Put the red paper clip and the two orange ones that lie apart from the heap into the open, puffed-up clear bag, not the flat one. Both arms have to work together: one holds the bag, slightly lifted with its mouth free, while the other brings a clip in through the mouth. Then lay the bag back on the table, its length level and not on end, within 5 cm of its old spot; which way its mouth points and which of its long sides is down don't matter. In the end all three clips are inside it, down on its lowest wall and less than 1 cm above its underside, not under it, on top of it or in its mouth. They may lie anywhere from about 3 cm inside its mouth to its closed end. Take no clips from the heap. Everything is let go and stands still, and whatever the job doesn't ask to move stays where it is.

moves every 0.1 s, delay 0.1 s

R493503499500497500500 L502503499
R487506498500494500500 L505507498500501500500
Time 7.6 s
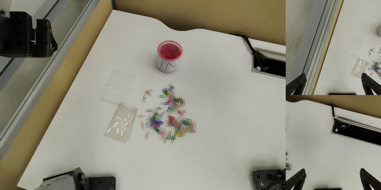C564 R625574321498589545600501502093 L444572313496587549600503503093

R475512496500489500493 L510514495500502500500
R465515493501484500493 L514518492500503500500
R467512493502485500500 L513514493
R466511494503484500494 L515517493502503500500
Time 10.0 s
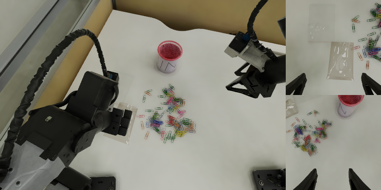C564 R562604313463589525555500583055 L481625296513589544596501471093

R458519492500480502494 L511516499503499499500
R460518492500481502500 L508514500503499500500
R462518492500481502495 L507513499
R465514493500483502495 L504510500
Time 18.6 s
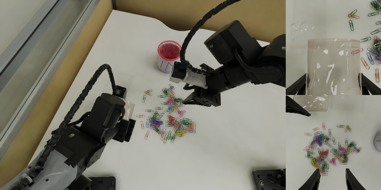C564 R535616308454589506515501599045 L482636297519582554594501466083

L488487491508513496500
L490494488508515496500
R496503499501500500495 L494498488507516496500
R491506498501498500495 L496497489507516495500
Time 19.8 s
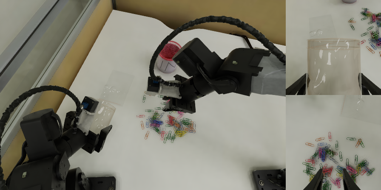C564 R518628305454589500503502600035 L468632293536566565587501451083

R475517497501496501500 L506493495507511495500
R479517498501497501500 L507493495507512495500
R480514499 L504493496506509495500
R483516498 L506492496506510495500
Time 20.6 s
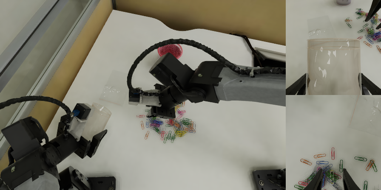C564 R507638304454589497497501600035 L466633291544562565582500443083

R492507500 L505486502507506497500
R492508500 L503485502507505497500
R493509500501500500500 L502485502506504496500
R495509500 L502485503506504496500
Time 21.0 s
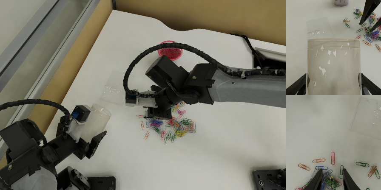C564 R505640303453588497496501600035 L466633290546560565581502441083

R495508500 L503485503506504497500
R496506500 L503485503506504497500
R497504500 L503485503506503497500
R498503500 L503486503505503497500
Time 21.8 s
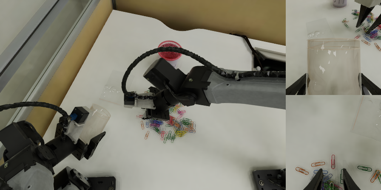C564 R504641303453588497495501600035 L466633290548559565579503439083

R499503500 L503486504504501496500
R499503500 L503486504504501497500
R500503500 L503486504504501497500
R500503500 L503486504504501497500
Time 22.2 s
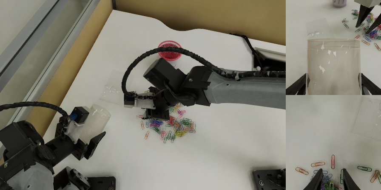C564 R504641303453588497495501600035 L466633290548559565579503439083

R500503500 L503487504503501496500
R500503500 L503487504503501496500
R500503500 L502489503503501496500
R500503500 L503490502502501497500
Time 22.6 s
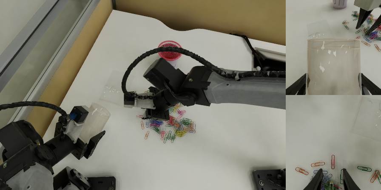C564 R504641303453588497495501600035 L466632291548558566579504439083

R500503500 L503491502502501497500
R501502500 L503491502502501497500
L502491502502501497500
L502491502502501497500
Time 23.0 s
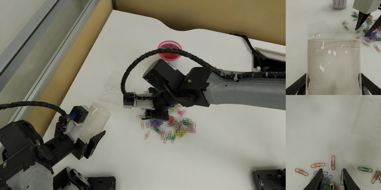C564 R504642303453588498496500600035 L466632291548558566579503439083

L502491502502501497500
L503492502502501497500
L502492502502501498500
L502492502502501498500
L502492502502501498500
L502492502502501498500
L502492502502501498500
L502492502502501498500
R500506500500499500495 L502492502502501498500
R498511500500499500495 L502492502502501498500
R499515500500499500494 L502495501
R500518500499499499494 L501497500
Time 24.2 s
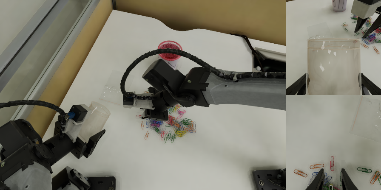C564 R503643304453588498496500600029 L466630291549556567579503439083

R501515499499499499494
R500512499500499500494
R501511499500499500494
R501512499500499500495
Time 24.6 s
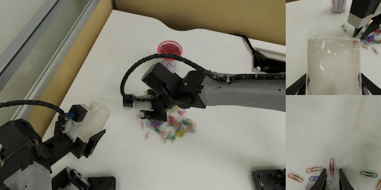C564 R503646304453588498496500600021 L467630291550556566579503438083

R501513499
R501514499
R501511499
R502509499
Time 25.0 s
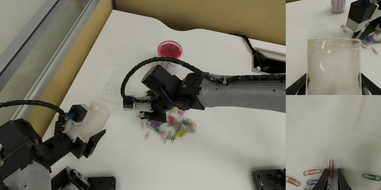C564 R503648304452588499496500600018 L467630291550555566578503438083

R503509498
R504509497
R504509497
R504509497
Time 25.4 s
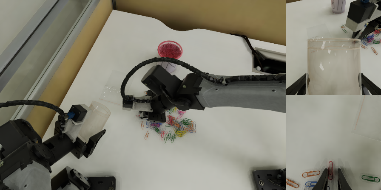C564 R502648304452588499496499600018 L467630291550555566578503438083

R505509497
R505509497
R505509497
R505509497499499498495
R505509497499499498495
R505509497499499497494
R505509497499500497495
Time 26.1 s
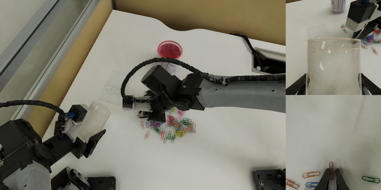C564 R502648304451587499496499600013 L467630291550555566578503438083

R506509497499500497495
R506509498499500497495
R506509498499500497495
R506509499499500497495
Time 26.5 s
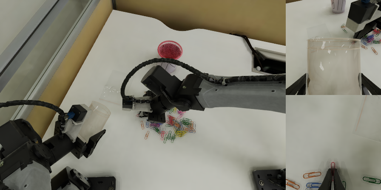C564 R502648304451587498496499600006 L467630291550555566578503438083

R506509499499500497495
R506509499499500497495
R506509499499500497507
R506509499499500497500
R506509499499500497500
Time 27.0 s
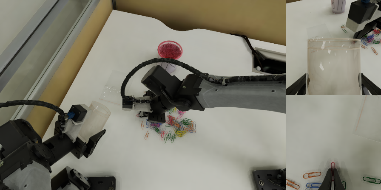C564 R502648304451587498496499600006 L467630291550555566578503438083

R506509498499500497500
R506509498499500497500
R506508498499500497500
R506508498499500497500
R506508498499500497500
R504500499500500499500 L503500498500502500500
R502493500501500500500 L505500496500504500500
R502478500500500501500 L508500493500507500500
R502463499499501503500 L511500491500509500500
R502455500499501503500 L511500491501509500500
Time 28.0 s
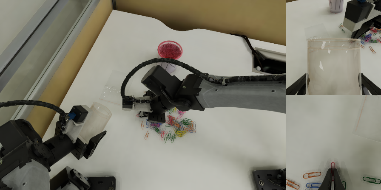C564 R502648304452588498496500600006 L468630290553556563576502435083

R499440499494502508500 L511500491501509500500
R493427501490504514500 L511500491501509500500
R489426502490505517500 L509499492501508500500
R485423499487506519500 L508499493501507500500
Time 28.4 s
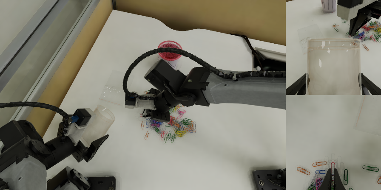C564 R505640303451587493499508600006 L470630288558556559571502429083

R482424493485506520500 L507499494501506500500
R482431492487504518500 L506499495501505500500
R480428491486505519500 L505499496501503499500
R477424490485505520500 L504499497
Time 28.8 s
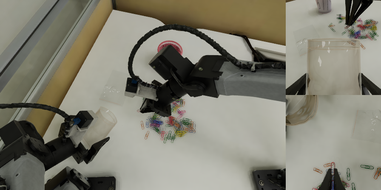C564 R502630301442580484504522597006 L471630287560556557568503426083

R479430492487505519500 L503499498
R476429490486505520500 L503500498
R474430489486506521500 L503500498
R476435492489504520500 L503500498
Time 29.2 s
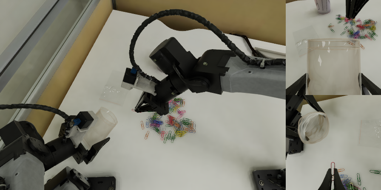C564 R498622298434572477509538592006 L472630287560556557567503426083

R476447494494503516500 L503500498
R476457494498500513500 L503500498
R476465494500499511500 L503500498
R478470495501498510500 L503500498
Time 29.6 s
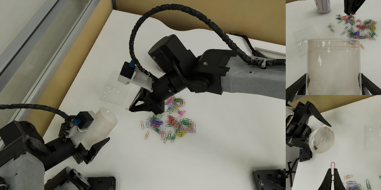C564 R493617297429566475511545589006 L472630287560556557567503426083

R481479497501499509500 L503500498
R483483499500499508500 L503500498
R484483499501499508500 L502500498
R484482499501499507500 L502501499
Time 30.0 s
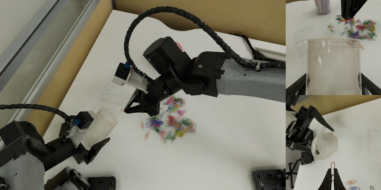C564 R491619296429566474511546588006 L472630286561555557567503426083

R485480499502498507500 L501501499
R485479499502498508500
R485479500502499508500
R486477500502499508500
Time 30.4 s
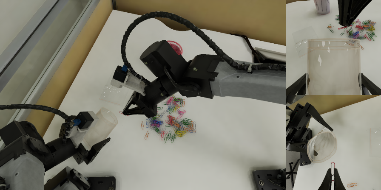C564 R490621296429566474511547588006 L472630286561555557567503426083

R487476500502499508500
R488475501503499508500
R488474501503499508500
R488475501503499508500
R489475501503499508500
R489475501503499508500
R489475502503499508500
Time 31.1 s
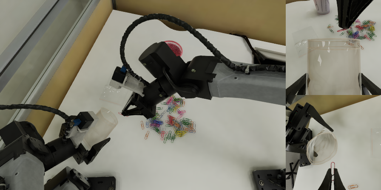C564 R489622295429566473511547588006 L472630286561555557567503426083

R489475501503499507500
R489475501503499507500
R490475501503499507500
R490476501502499507500
R490476501502499507500
R490476501502499507500
R490476502502499507500
R490476501502499507500
R491479501502499507500
R493482500502499506500
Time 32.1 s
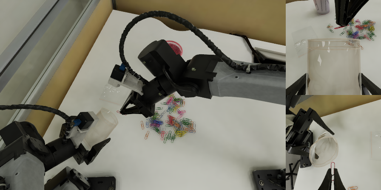C564 R488620296428565474510547588006 L472630286561555557567503426083

R493482499502499506500
R494483499502499505500
R494483499502499505500
R494483499501499505500
R495483500501499505500
R495483500502499505500
R494483500502499505500
R488481497502498506500
R482480494502498507500
R476482491502498508500
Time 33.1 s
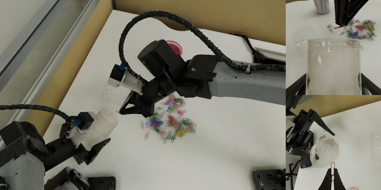C564 R487619295428564474509546588006 L472630286561555557567503426083

R474485490502498508500
R474491493502499507500
R475494497502501506500
R476496499502501505500
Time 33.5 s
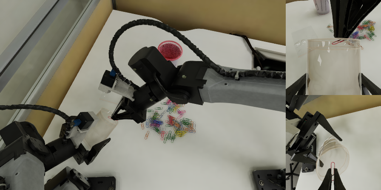C564 R481621291427562472506547588006 L472630286561555557567503426083

R476496500503501505500
R479493500503501505500
R482491501503501505500
R487487502502501505500
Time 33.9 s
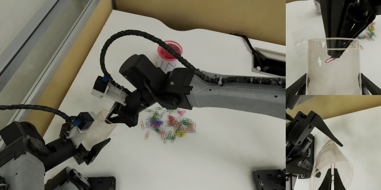C564 R476625290427563472507547588006 L472630286561555557567502426083

R490486502502501505500
R492485502502501505514
R492485501502500505506
R493486501502500505500
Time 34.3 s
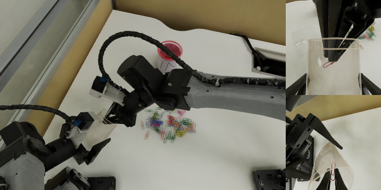C564 R475625291426562473507546588016 L472630286561555557567502426083

R494487500502500504500
R494487500502500504500
R495487500502500504500
R495487501501500504500
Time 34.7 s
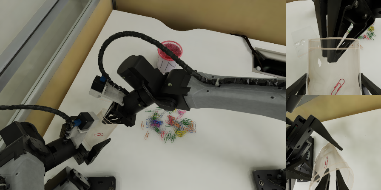C564 R475625290426562473507546588013 L472630286561555557567502426083

R499483502502500504500
R504480504502500504500
R514472507502500504500
R524464509502500504500
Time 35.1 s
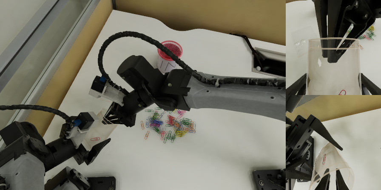C564 R476625290427562473507547588013 L472630286561555557567502426083

R530462508502503502500
R531462507504507501500
R525471504505513498504
R521481503506519495500
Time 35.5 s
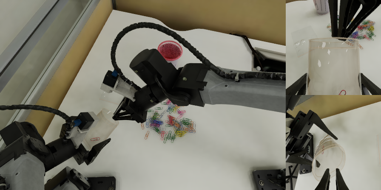C564 R485621293428565478514546588014 L472630286561555557567502426083

R518489504506523493506
R517493503506525492500
R517492505506527492505
R517490508507528492500
